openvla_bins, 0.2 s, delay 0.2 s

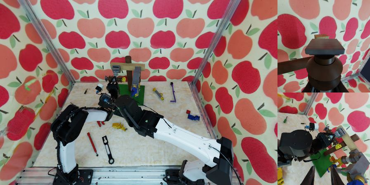R -103 30 587, -46 -41 78, 56 -82 -10, 29. L -159 -87 774, 7 -93 36, -4 -36 -93, 28. Camera 798, 0 -65 -76

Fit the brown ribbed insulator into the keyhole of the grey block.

128 128 128 128 128 128 76 128 126 129 128 128 128 0
